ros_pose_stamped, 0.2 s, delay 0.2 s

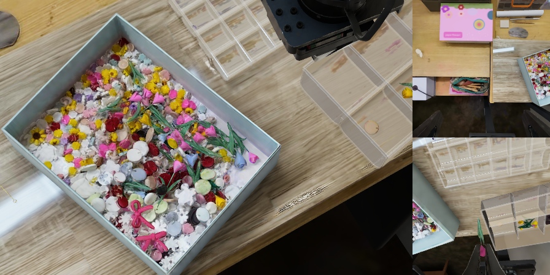R 290 -174 120, -8 3 -100, -12 -99 -2, 8. L 273 278 313, 46 2 -89, 2 -100 -1, 95. Camera 58 74 844, 27 -15 -95, -50 -87 0
right_pose: {position: {x: 0.2902, y: -0.1742, z: 0.1199}, orientation: {x: -0.997, y: 0.062, z: 0.039, w: 0.011}}
right_gripper: {position: 0.0080}
left_pose: {position: {x: 0.2730, y: 0.2782, z: 0.3125}, orientation: {x: -0.972, y: -0.009, z: -0.237, w: 0.006}}
left_gripper: {position: 0.0946}

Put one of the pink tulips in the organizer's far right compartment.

right_pose: {position: {x: 0.2815, y: -0.2283, z: 0.1163}, orientation: {x: -0.996, y: 0.000, z: 0.084, w: 0.002}}
right_gripper: {position: 0.0040}
left_pose: {position: {x: 0.2730, y: 0.2782, z: 0.3126}, orientation: {x: -0.972, y: -0.009, z: -0.237, w: 0.006}}
